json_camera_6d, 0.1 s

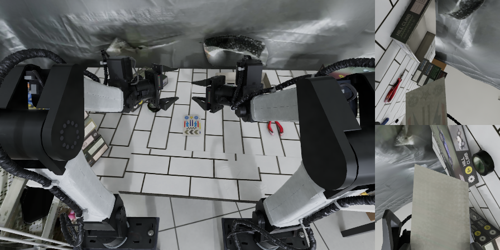R 26 -111 614, -78 -24 58, 2 91 40, 46. L -43 -136 635, 80 -27 53, -1 -90 -43, 94. Camera 580, -2 -62 -79
{"right": {"position": [0.026, -0.111, 0.614], "rotation": [0.627, -0.328, 0.706, 0.024, 0.915, 0.403], "gripper": 0.046}, "left": {"position": [-0.043, -0.136, 0.635], "rotation": [-0.597, -0.340, 0.727, -0.013, -0.901, -0.433], "gripper": 0.094}}

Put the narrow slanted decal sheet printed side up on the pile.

{"right": {"position": [0.021, -0.121, 0.608], "rotation": [0.630, -0.345, 0.696, 0.013, 0.900, 0.435], "gripper": 0.040}, "left": {"position": [-0.043, -0.136, 0.635], "rotation": [-0.598, -0.339, 0.726, -0.013, -0.902, -0.432], "gripper": 0.094}}
